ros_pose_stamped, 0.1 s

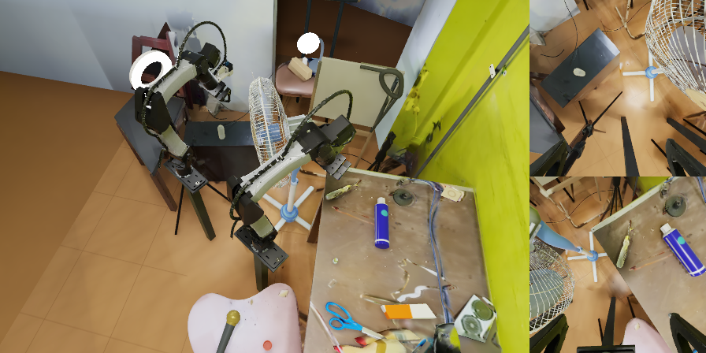R 273 -278 310, 48 -1 -88, -2 -100 1, 93. L 294 299 211, 39 2 -92, 4 -100 0, 91. Camera -278 -524 1127, 38 37 -85, 70 -71 0
right_pose: {position: {x: 0.2735, y: -0.2779, z: 0.3100}, orientation: {x: 0.969, y: -0.008, z: 0.247, w: 0.005}}
right_gripper: {position: 0.0932}
left_pose: {position: {x: 0.2939, y: 0.2987, z: 0.2108}, orientation: {x: -0.980, y: -0.021, z: -0.200, w: 0.004}}
left_gripper: {position: 0.0912}

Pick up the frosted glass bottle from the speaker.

left_pose: {position: {x: 0.3138, y: 0.3110, z: 0.1831}, orientation: {x: -0.971, y: -0.024, z: -0.237, w: 0.017}}
left_gripper: {position: 0.0887}
